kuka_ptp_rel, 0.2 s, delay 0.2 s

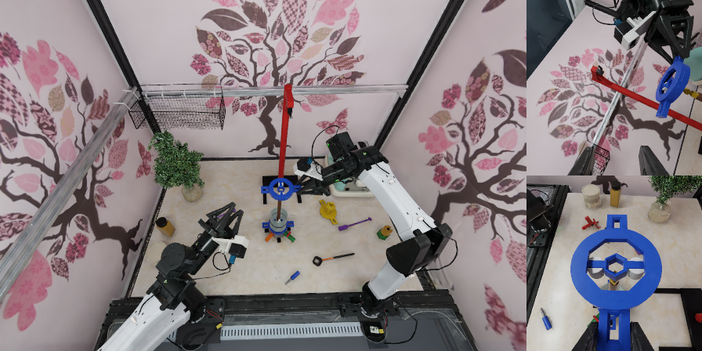R joints 21 97 106 -74 -45 -60, 300 -68 317, 4 77 -63, 100 -2 5, 24. L joints -39 23 27 10 3 69, 189 139 368, 72 -64 26, -5 -42 -91, 35. Camera -127 63 894, 65 -1 -76, -3 -100 -1

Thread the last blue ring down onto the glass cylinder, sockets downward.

R: PTP_REL {A1 -0.02, A2 -0.05, A3 0.00, A4 0.13, A5 0.10, A6 -0.05}
R: GRIP(0.0)
L: GRIP(36.2)
